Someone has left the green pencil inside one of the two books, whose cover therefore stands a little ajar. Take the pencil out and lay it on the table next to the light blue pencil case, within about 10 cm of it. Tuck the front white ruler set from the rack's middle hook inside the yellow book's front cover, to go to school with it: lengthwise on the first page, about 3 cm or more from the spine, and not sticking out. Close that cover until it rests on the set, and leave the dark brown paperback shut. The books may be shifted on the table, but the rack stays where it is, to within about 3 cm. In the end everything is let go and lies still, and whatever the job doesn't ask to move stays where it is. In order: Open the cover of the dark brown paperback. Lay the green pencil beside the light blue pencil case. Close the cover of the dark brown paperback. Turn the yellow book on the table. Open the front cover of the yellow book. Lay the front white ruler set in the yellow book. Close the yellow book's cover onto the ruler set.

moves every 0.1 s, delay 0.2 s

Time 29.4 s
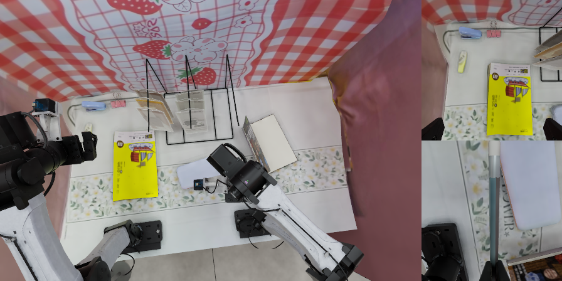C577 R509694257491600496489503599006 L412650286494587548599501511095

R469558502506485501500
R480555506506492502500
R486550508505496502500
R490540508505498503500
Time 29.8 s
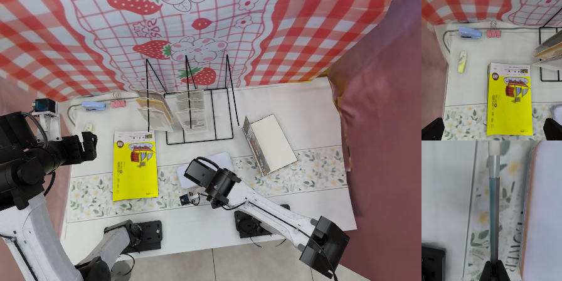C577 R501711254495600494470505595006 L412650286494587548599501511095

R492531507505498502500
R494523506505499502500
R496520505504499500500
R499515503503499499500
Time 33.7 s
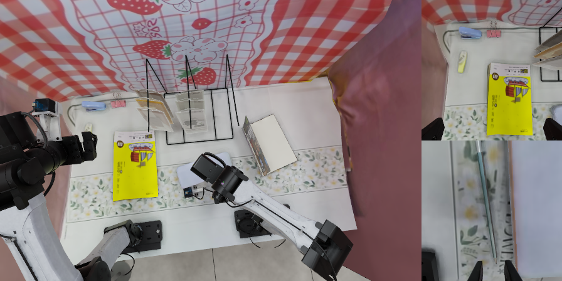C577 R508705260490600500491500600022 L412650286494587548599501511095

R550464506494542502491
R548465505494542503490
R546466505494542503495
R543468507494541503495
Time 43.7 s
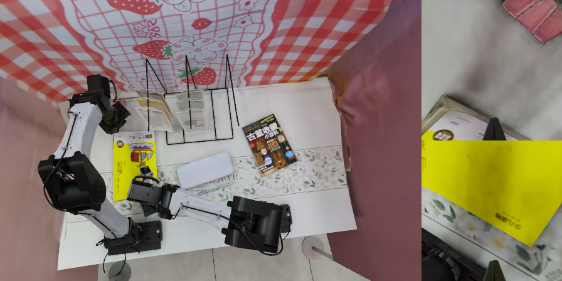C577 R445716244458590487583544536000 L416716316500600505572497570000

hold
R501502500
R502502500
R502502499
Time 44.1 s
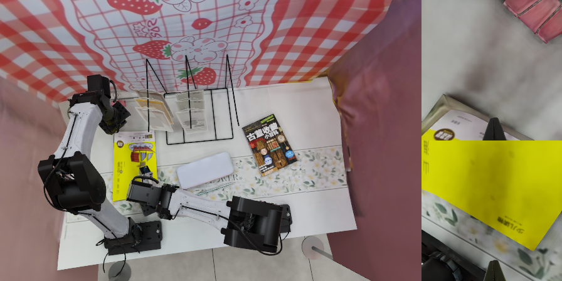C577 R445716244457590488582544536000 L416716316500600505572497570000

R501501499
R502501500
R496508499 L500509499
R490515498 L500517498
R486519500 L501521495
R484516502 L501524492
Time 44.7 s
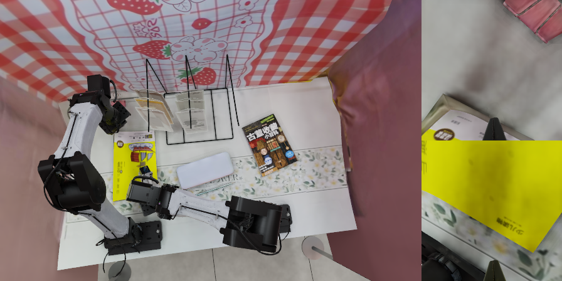C577 R444719244458590488583543536000 L416717316500600505572496570000

R483505508500500503500 L501519490
R483498511500500504500 L501515490
R487495515500500504500 L501509488
R491495517500499503500 L501503487
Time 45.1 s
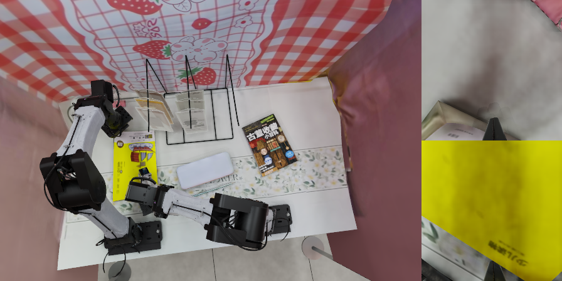C577 R442725244460591487584541536000 L417723313500600503572498570000

R497496517501498500500 L496497489502502500500
R501496514502497498500 L491496487500503500500
R508496517504495494500 L480496482497506500500
R516497519505493490500 L470496477495509500500
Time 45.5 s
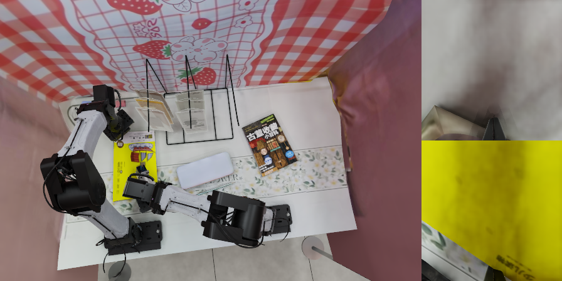C577 R440724246460591486583542537000 L417725312500600505573497569000

R522499523505491487500 L463496468494509500500
R526501526505489485500 L463496462494510500500
R528503529505488484500 L466497456494511500500
R529504532506488483500 L469497451494512500500
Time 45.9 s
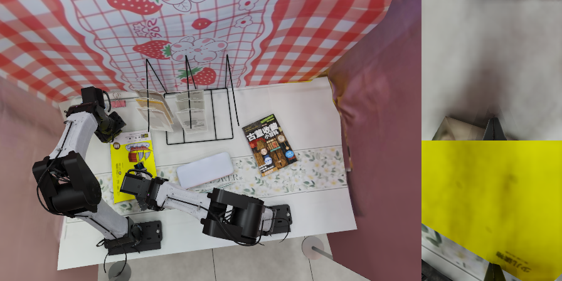C577 R443723249468594485582535545000 L407724309500600504576497565000

R528505536507488483500 L472498447494512500500
R527505539509487484500 L475500444493512500500
R524506542511488485500 L480501443493512501500
R520505544513488486500 L484501442493512502500
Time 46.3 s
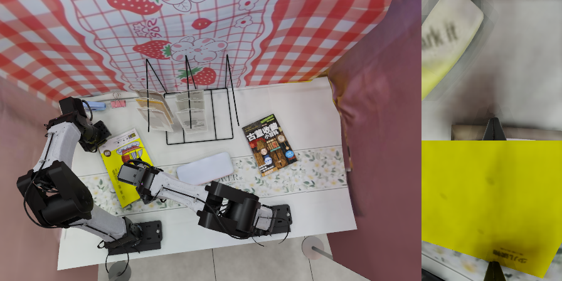C577 R448722255482597483580524556000 L395723299498600504581499559000

R513504545513489489500 L491502444492513505500
R507503546514489491500 L495503444491513507500
R504503542513492494500 L499504450490512507500
R500502539512494496500 L501506454489510505500
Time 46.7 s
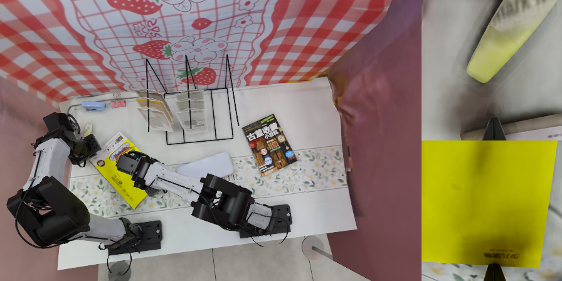C577 R453723262496599488575511566000 L388722288490599505585506552000

R504502529510496499500 L499507465489507501500
R509502521508498501500 L495508474490505498500
R510497516506499502500 L495502479492503497500
R509489512505500502500 L496497484494502497500
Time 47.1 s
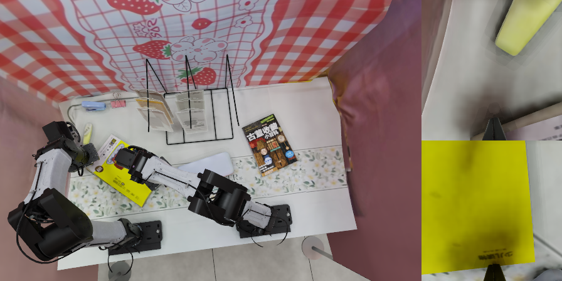C577 R455724268501600495571503570000 L385722282483598502588514545000

R506471510504500502500 L499482489496502498500
R506458507503500502500 L499469493497502498500
R505461506 L499472495
R505468505 L499479495
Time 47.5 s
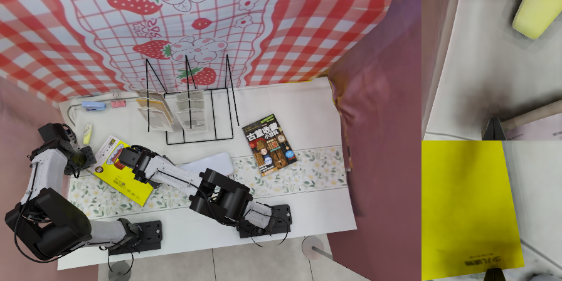C577 R456723270500600498571501570000 L384720279486599496589515543000

R508480504 L500489493
R509487503 L500493493
R508488503 L498493496
R507488503 L498493498
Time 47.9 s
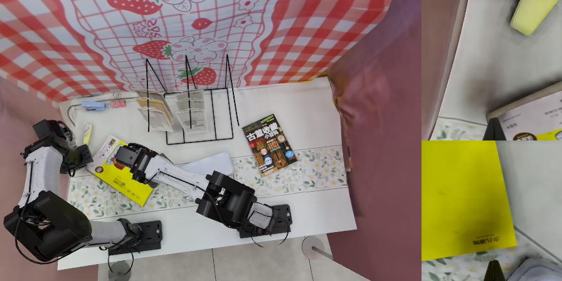C577 R455717270498600499571502571000 L384716279487599495589514542000

R506488503 L499495499
R503489502
R501493501
R499497500 L501502499
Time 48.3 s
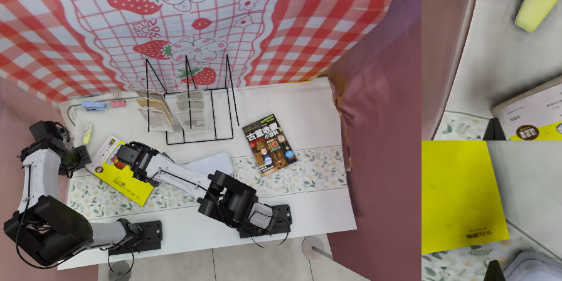C577 R457715271499600499571501570000 L383714278485599496589515542000

L501502499
R500502500 L501502499
R499502500 L502502499
R499502500 L502502499
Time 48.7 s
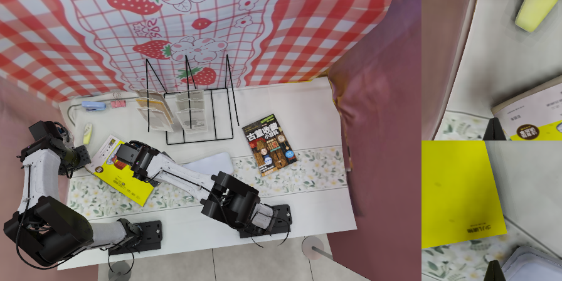C577 R457714271499600499571501570000 L383714278485599496589515542000

R499502500 L502502499
R499502500
R499502500
R499502500
R499502500
R501495501500496501500 L505499496501496499500
R502489502501492502500 L511498491502492498500
R504471503503485505500 L523494479504484496500
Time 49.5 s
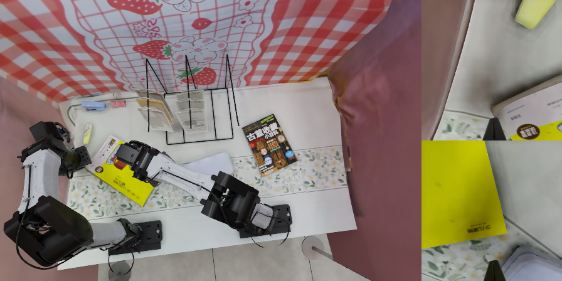C577 R457714271499600499571501571000 L384714277486599496589515542000

R506452505505479507500 L531488470506478494500
R508432507507474511514 L542489461507473492500
R509422509508472514506 L547492456507469491500
R513422510508471514506 L551502454506468489500
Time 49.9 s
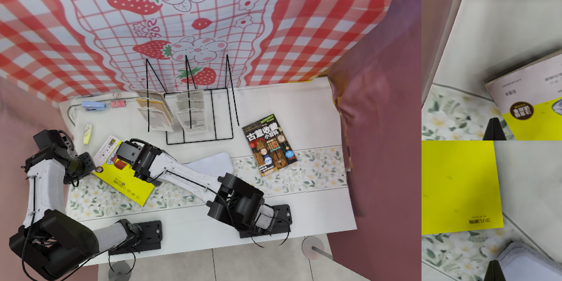C577 R457704273492600502558502582002 L392712268490599498582510557000

R516427509506470513500 L552508455505468488500
R518433512505471513509 L545511462504473489500
R519437515503471514507 L538511469503477491500
R523441520502472516509 L526508480502483493500
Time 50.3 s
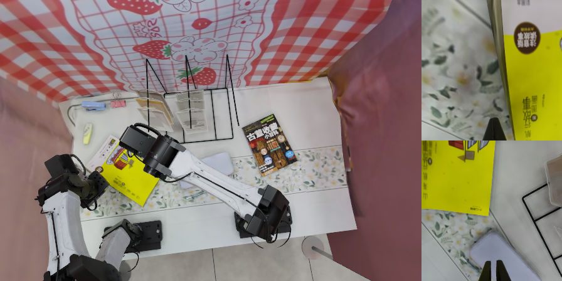C577 R461679280475596509536500593010 L408713253498600503563499578000

R524443523501473518506 L518506487501489495500
R529449525502473519508 L510503494500493497500
R530454525503473521506 L506502497500496498500
R534470526503474519500 L503501499
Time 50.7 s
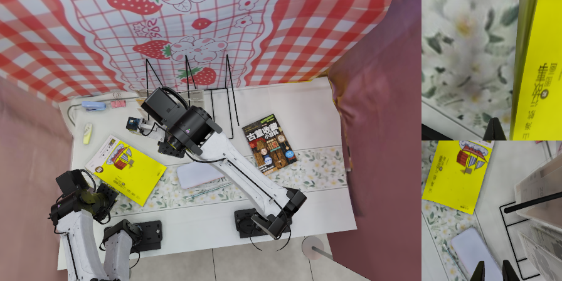C577 R470659293458590509518499598021 L414715247502600505552494585000

R536483528503475518500 L502501500
R533497525501479515500 L502500500
R529505523499483513500 L502500500
R518506513498487510500
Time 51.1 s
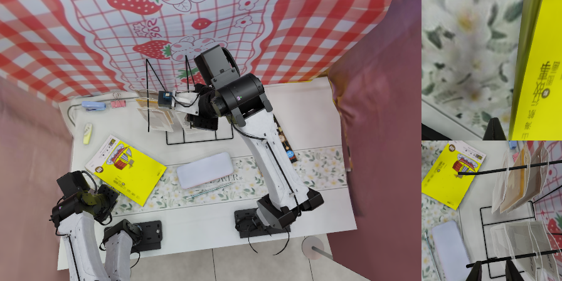C577 R486650307443582508504493600024 L414715247502600506551494586000

R510504507498491509500
R500501499497493507500
R495500496497495506500
R492500495496496505500
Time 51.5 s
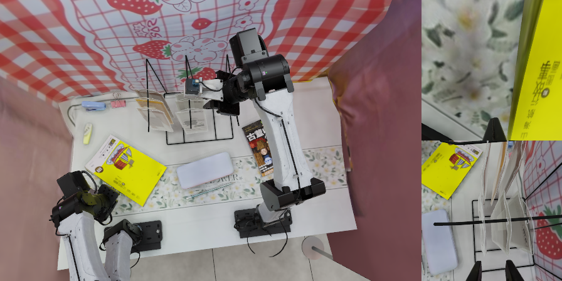C577 R494652312439579505497492600024 L415715247503600506550493586000

R492501496496497505500
R492501497496498505500
R492502497496498505500
R494502497496498504500
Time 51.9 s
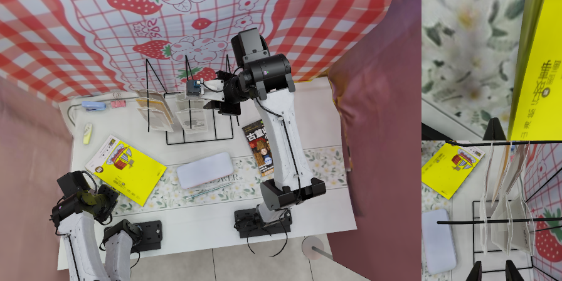C577 R494651312438578504495491600024 L415716247503600506550494586000

R496503498496499503500
R498503498497499501500
R499502499
hold
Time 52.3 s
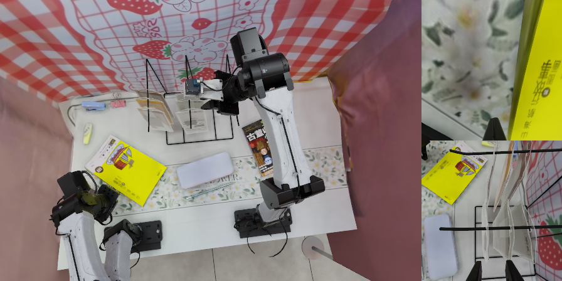C577 R492652311435576501494494600024 L415716247503600506550494586000

hold
hold
L499506503
L499512505501499500500
L502519507
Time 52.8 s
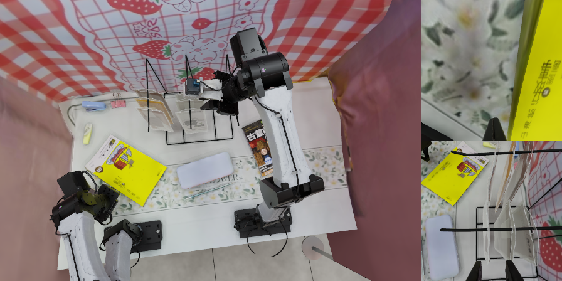C577 R492652311435576500494494600024 L415716247503600505550494586000

L504523509501498500500
L505518514
L505513517502497501500
L504506518503498502500
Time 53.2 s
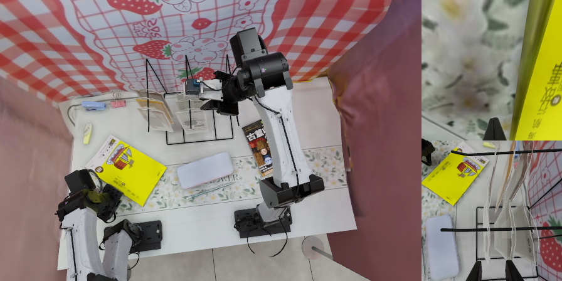C577 R492652311435576500494494600024 L417722247506600502551495586000

L504503515502499502500
L501502510
L499501507502498501500
L498495507502497501500
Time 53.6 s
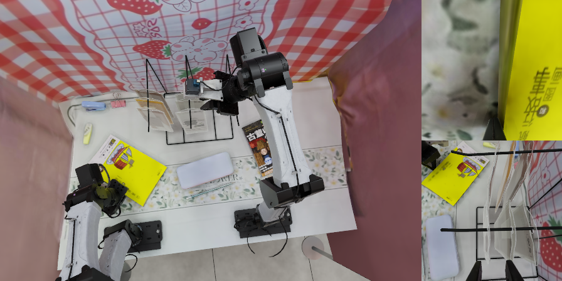C577 R492652311435576500494494600024 L420723251505600502552496585000

L499491507502498501500
L502484510504499499500
L504478514507501497500
L507472517512501494500
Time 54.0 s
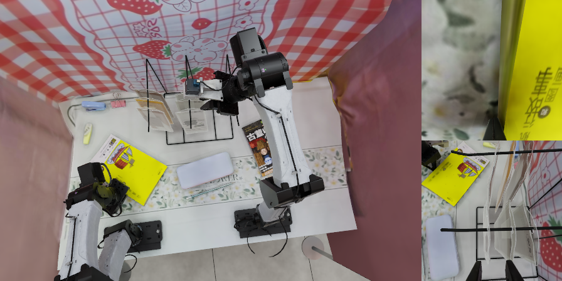C577 R492652311435576500494494600024 L420723251505600501551496586000

L510468518516501491500
L513462523521501488500
L515458527524501486500
L516457532524500487500
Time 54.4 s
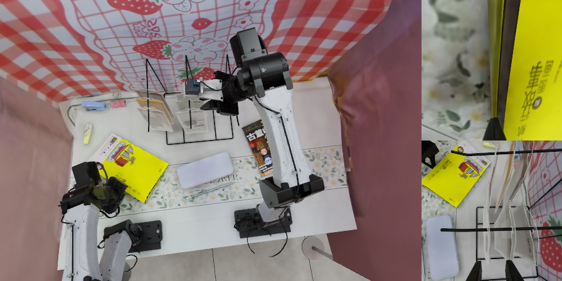C577 R492652311435576500494494600024 L422715254512599512549484585000

L516457536523498489500
L519458542517497492500
L520459547513496495500
L524462555508497498500
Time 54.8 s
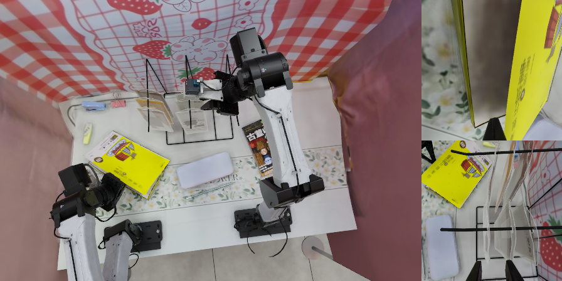C577 R492652311435576501494494600024 L427703262521593530545463581000

L523467559505496500500
L521476556502496502500
L517482552502495503500
L511486540503495503500
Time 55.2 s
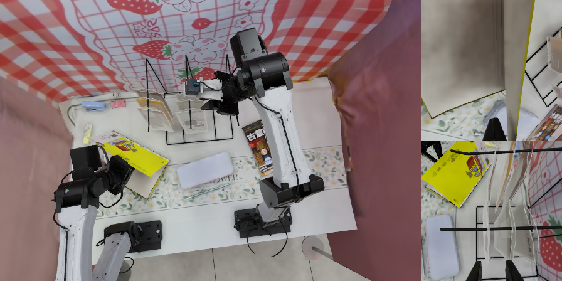C577 R492652311435576501494494600024 L438694277526592530548461578000

L506488532504497503500
L500492521504497503500
L498493515505497502500
L496493512505498502500
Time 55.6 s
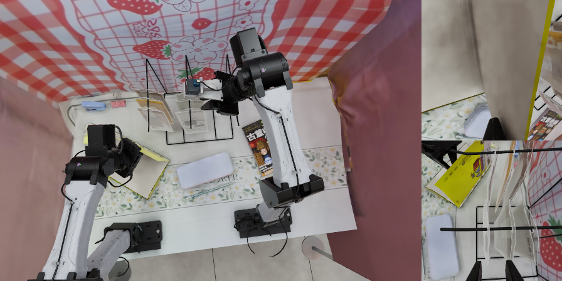C577 R492652311435576501494494600024 L442693285524593528548463579000

L496493511505498502500
L496493511505499502500
L497493511505499502500
L497494510505499501500
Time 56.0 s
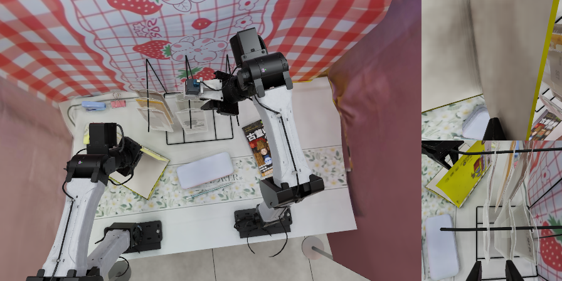C577 R492652311435576501494494600024 L442693286523593529547463580000

L498496507504499501500
L499498504
L499498502
hold
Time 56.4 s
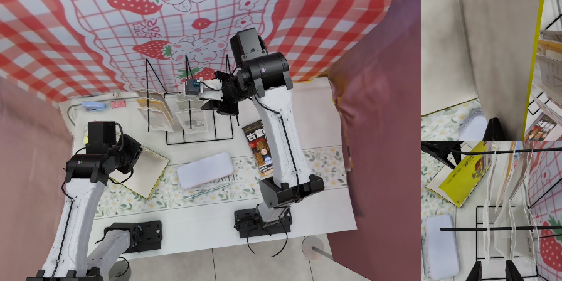C577 R492652311435576501494494600024 L441691288522592533547461579000

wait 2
R498505500500500499500 L496497494500504503500
R497511500499500498500 L493495489500507506500
R493521498497499496500 L485488478500513511514
R489527496497498494500 L479483468501517515506
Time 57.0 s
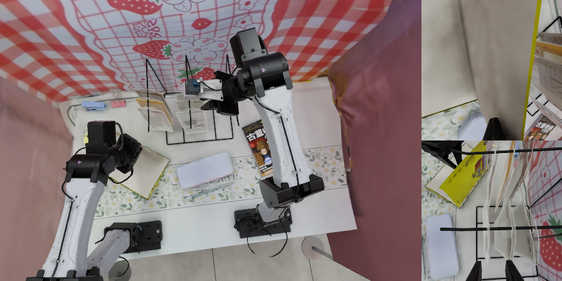C577 R492653311436577500494496600024 L441691288521592533549461578000

R485529496498497495500 L474479462501519518515
R485528498498498495500 L473480459500520519509
R489522501500499497500 L473482458498520519524
R491515502500500498500 L474484458496520520517
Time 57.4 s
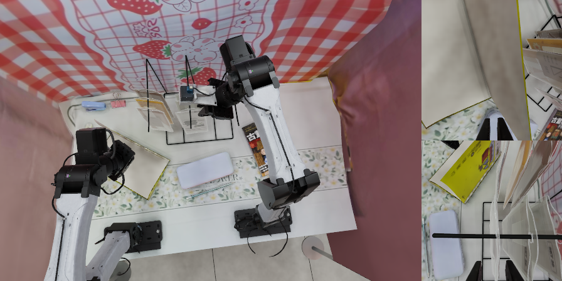C577 R489663309441580493490502599024 L435683281513592537565464567016

R493510502500501499488 L475485458496520520526
R495505501501501499488 L476484458496521520517
R497504495500503500493 L475483457496521521519
R498503489500505500500 L476482456496522521510
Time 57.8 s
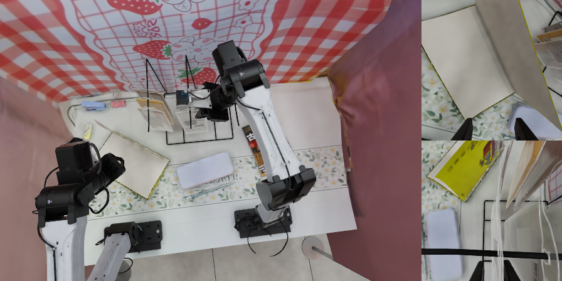C577 R487666309442581493490502599013 L426676271501592539580476555049

R499500479501505500500 L479483459496520520505
R500491473503503501500 L482485462496517518500
R500484473505502502500 L489490471496512513500
R500483477505501502500 L493494479496508509500
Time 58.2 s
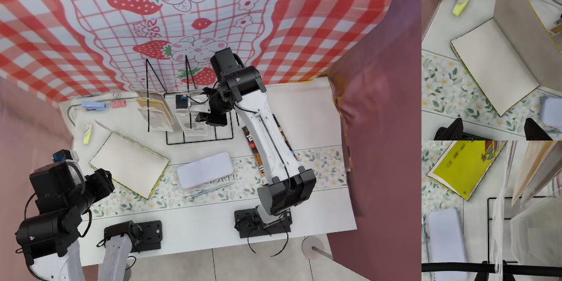C577 R488670304444582491492505600013 L419668260489590542590492542059

R499488486504501502488 L497499487496506505500
R498492492502501501488 L498503493496504502500
R498495495501501501492 L500504495497503501500
R498495495501500501492 L501503496497502500500
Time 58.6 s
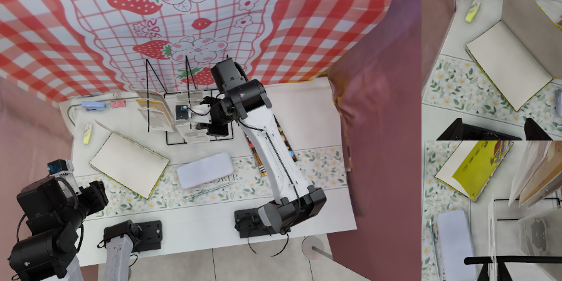C577 R488667300443582494493502600008 L417665256484589543593499537059

R498495495501500501492 L501503496
R499492491 L501503496
R499490487501501501492 L501503497
R500487477 L500502499
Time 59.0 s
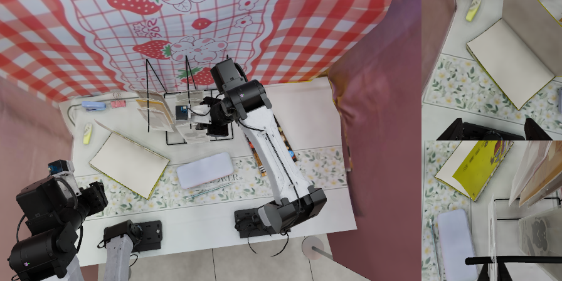C577 R488667299444582494493503600008 L417666255484589542593500536059

R501486470
R502487471
R502489476
R502494486
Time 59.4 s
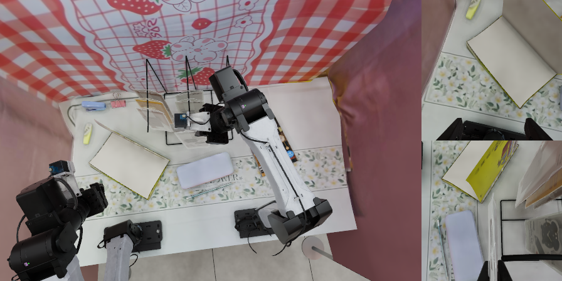C577 R488664291443582495493501600008 L417666255484590541594501535059

R502499493
R502500498
R502500499
hold
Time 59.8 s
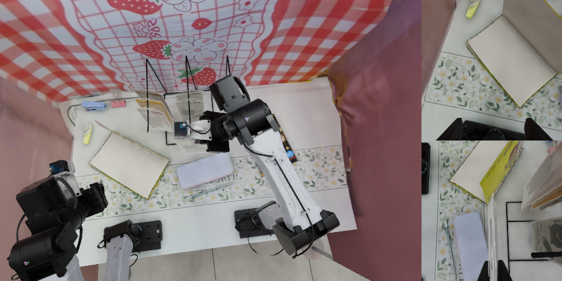C577 R488663288443582495493502600008 L417666255484590541594501535059

hold
hold
hold
hold
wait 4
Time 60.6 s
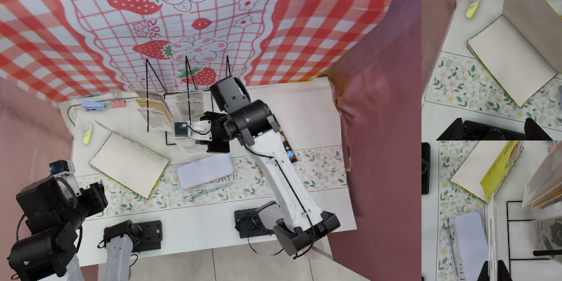C577 R488662288443582495494501600008 L417666255484590541594501535059

R499496494496504501493
R498493489491509501493
R494484478485517502493
R490476468480523503492
R481477467479527505493
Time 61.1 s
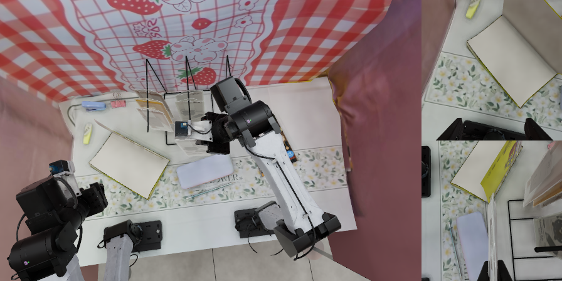C577 R489661286443582495502507600008 L417666255484590541594501535059

R477481471480531506493
R469492479481534508493
R464501487483536509493
R458506499487539512493
